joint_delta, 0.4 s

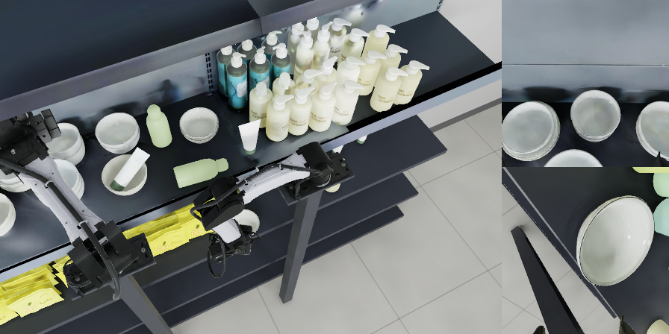R joints 89 185 79 1 25 31, 74 -99 -375, 40 -25 -88, 77 -44 47, 44. L joints 17 52 65 -48 16 10, 277 352 309, 84 -2 -54, -2 -100 2, 92. Camera -516 156 1116, 48 -23 -84, -43 -90 0

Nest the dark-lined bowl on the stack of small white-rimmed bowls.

R481543543509507481499
